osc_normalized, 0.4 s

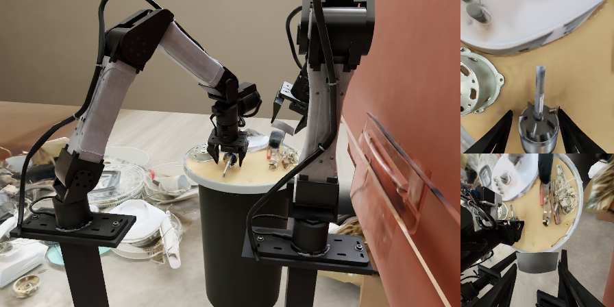R 300 -180 152, 27 36 -89, -2 -93 -37, 59. L 356 -27 15, 31 1 -95, -7 -100 -3, 63. Camera -515 -166 404, 91 14 -38, 15 -99 0

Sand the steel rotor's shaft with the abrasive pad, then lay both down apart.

[0.000, 0.000, 0.000, 0.000, 0.000, 0.000, 0.60, -0.020, 0.051, 0.240, -0.018, 0.036, -0.004, -0.37]
